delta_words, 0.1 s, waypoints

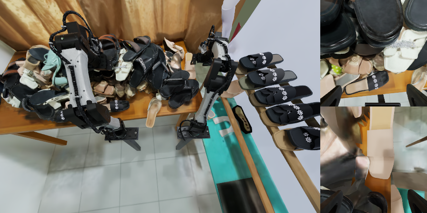R 275 639 662, -24 90 35, 97 21 11, 94. L -295 481 468, -2 89 46, 100 0 4, 94. Camera 917, 1 89 45, 100 -1 0

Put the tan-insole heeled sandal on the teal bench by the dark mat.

R right 5 down 20 away 40 tipaway 3 ccw 2 tipleft 3
